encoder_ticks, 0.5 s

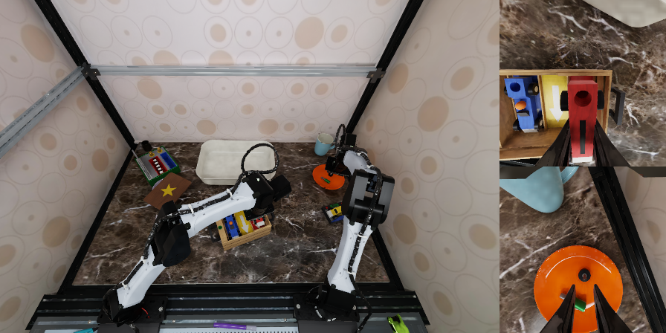R joints -15 133 108 -40 2 3, 527 -463 53, 40 -15 -90, -34 -94 0, 26. L joints -58 136 126 -74 -15 -78, 294 -87 99, 28 4 -96, 34 -94 6, 26. Camera -58 -53 795, 64 -2 -77, -1 -100 1
1878,3558,3278,1593,2071,2086,26,1391,3594,3484,1204,1874,1165,26

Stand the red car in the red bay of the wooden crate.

1877,3601,3294,1616,2071,2085,26,1392,3595,3408,1285,1878,1165,16
